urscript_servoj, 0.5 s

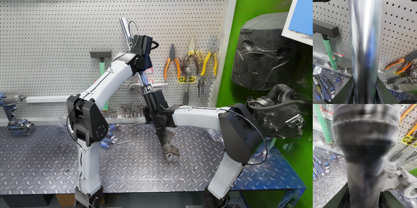R joints 43 81 59 -5 32 1, 369 -4 240, 91 13 -39, 23 -95 23, 47. L joints -32 105 124 -42 -38 -28, 472 62 426, 94 15 -31, 22 -95 22, 36. Camera -372 -10 715, 85 -1 -52, -2 -100 -1
servoj([0.7498, 1.4208, 1.0333, -0.0925, 0.5566, 0.0177]) # right
rq_move(124) # right
servoj([-0.5500, 1.8267, 2.1626, -0.7371, -0.6616, -0.4969]) # left
rq_move(155) # left

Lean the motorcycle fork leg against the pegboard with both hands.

servoj([0.7879, 1.7007, 1.3062, 0.1505, 0.8264, 0.0556]) # right
rq_move(248) # right
servoj([-0.4788, 1.9408, 2.4276, -0.5966, -0.4407, -0.1360]) # left
rq_move(255) # left
